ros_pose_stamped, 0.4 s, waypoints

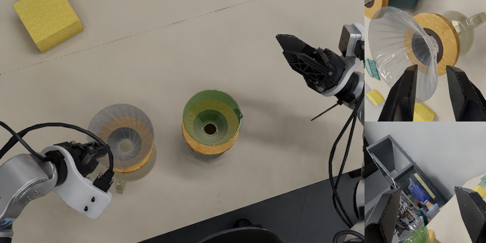R 369 -181 224, 52 74 42, 74 -15 -66, 55. L 282 143 150, 24 -53 -82, -42 70 -58, 29. Camera 102 50 925, 26 -6 -96, -23 -97 0
right_pose: {position: {x: 0.3693, y: -0.1806, z: 0.2244}, orientation: {x: -0.536, y: -0.040, z: -0.536, w: 0.651}}
right_gripper: {position: 0.0549}
left_pose: {position: {x: 0.2821, y: 0.1431, z: 0.1497}, orientation: {x: -0.245, y: 0.921, z: -0.300, w: 0.050}}
left_gripper: {position: 0.0290}

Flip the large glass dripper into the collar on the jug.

right_pose: {position: {x: 0.3696, y: -0.1798, z: 0.2236}, orientation: {x: -0.537, y: -0.042, z: -0.535, w: 0.651}}
right_gripper: {position: 0.0556}
left_pose: {position: {x: 0.2807, y: 0.1456, z: 0.1537}, orientation: {x: -0.244, y: 0.921, z: -0.299, w: 0.049}}
left_gripper: {position: 0.0300}
